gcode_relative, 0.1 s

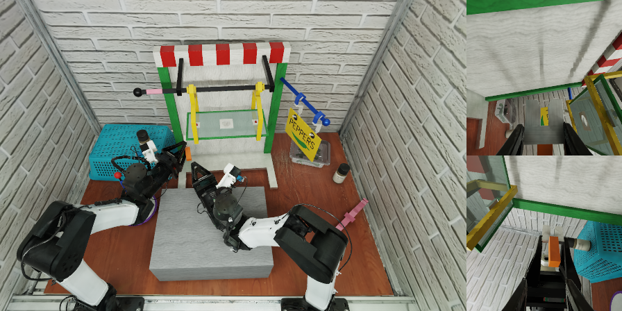R 347 54 256, 86 49 15, 20 -5 -98, 38. L 428 104 258, 83 -55 12, -15 -2 99, 37. Camera -115 -57 903, 62 0 -78, 0 -100 1

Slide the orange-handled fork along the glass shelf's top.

T1 G91 G1 X0.0 Y0.0 Z0.0 A0.0 B0.0 C0.0 S37.9
T2 G91 G1 X-2.3 Y-1.9 Z-0.3 A-0.6 B-0.2 C-0.1 S0.0
